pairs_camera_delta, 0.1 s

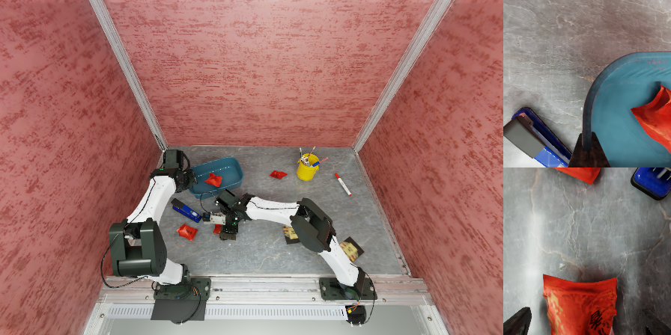R -124 266 886, -45 58 68, -4 -78 63, 91. L -272 65 876, -3 14 99, 93 -37 8, 3. Camera 884, 1 -62 -78

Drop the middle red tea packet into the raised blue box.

R: position x=+0 y=+4 z=+2 rotation rx=-0.4 ry=+0.0 rz=-0.4 grip=+1 | L: position x=+0 y=+0 z=+0 grip=-3
